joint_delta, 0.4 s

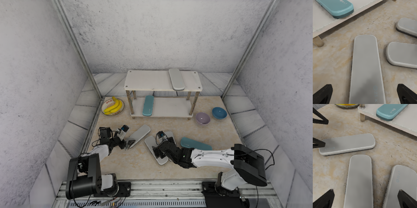R joints 67 89 44 4 26 21, 228 36 120, 67 44 -59, 55 -83 0, 94. L joints 10 77 24 4 44 40, 297 242 82, 59 -60 -55, -72 -70 -1, 93. Camera -126 64 900, 66 -1 -75, 0 -100 1

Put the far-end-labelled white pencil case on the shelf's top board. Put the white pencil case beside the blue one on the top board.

R515543477551506518501 L490518492524485480501
